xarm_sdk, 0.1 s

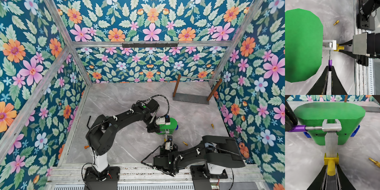R 163 -85 34, 84 -4 -55, -5 -100 0, 19. L 217 -30 110, -21 -52 -83, -97 1 24, 7. Camera -114 71 888, 63 0 -78, -2 -100 -1
right.set_servo_cartesian([162.7, -84.7, 34.4, 179.6, -56.8, -2.5])
right.set_gripper_position(177)
left.set_servo_cartesian([217.5, -29.5, 109.5, 164.1, -30.2, -82.3])
left.set_gripper_position(68)

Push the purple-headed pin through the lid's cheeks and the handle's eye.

right.set_servo_cartesian([162.9, -82.7, 34.9, 180.6, -56.8, -2.8])
right.set_gripper_position(0)
left.set_servo_cartesian([218.1, -32.2, 109.7, 164.5, -30.9, -83.2])
left.set_gripper_position(0)
